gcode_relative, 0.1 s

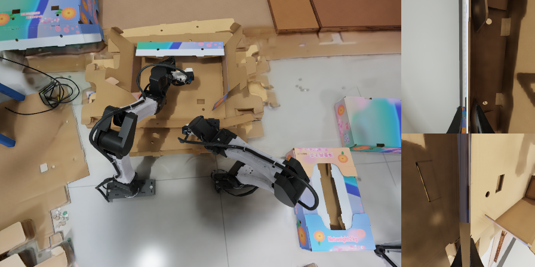R 230 -130 131, 71 -10 -70, 70 -4 71, 3. L 509 14 214, 94 -31 -15, -16 -1 -99, 14. Camera -151 -29 1017, 36 -6 -93, -8 -100 3

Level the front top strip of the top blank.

T1 G91 G1 X0.0 Y0.0 Z0.0 A0.0 B0.0 C0.0 S0.0
T2 G91 G1 X-2.2 Y0.6 Z0.2 A0.0 B0.0 C0.0 S15.6
